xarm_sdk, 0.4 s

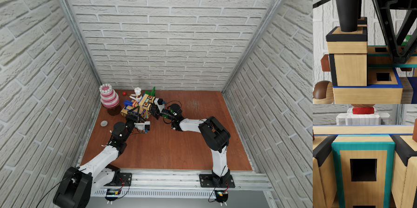R 397 113 200, 37 93 4, 93 -37 -1, 31. L 332 172 238, 92 -40 2, 3 2 -100, 87. Camera -115 67 889, 62 0 -79, 1 -100 1
right.set_servo_cartesian([397.4, 112.7, 199.5, -15.4, -87.8, -96.5])
right.set_gripper_position(284)
left.set_servo_cartesian([332.2, 172.3, 237.6, -89.0, 1.6, -113.3])
left.set_gripper_position(793)

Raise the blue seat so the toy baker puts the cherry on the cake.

right.set_servo_cartesian([406.2, 110.9, 199.5, -2.6, -87.7, -107.3])
right.set_gripper_position(0)
left.set_servo_cartesian([333.4, 174.1, 235.7, -89.5, 1.9, -112.3])
left.set_gripper_position(799)
